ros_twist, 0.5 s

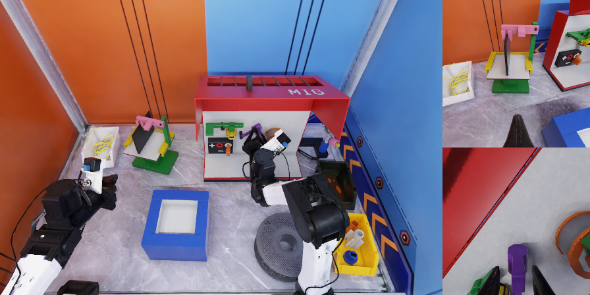R 507 -194 208, 100 -6 6, 0 -64 -77, 36. L 298 248 239, 91 -25 -34, -26 -96 0, 0. Camera -127 -58 873, 65 -1 -76, -1 -100 0

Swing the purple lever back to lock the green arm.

right_twist: {linear: {x: 0.000, y: 0.000, z: -0.001}, angular: {x: 0.00, y: 0.00, z: 0.01}}
right_gripper: {position: 0.003}
left_twist: {linear: {x: 0.000, y: 0.000, z: 0.000}, angular: {x: 0.00, y: 0.00, z: 0.00}}
left_gripper: {position: 0.000}
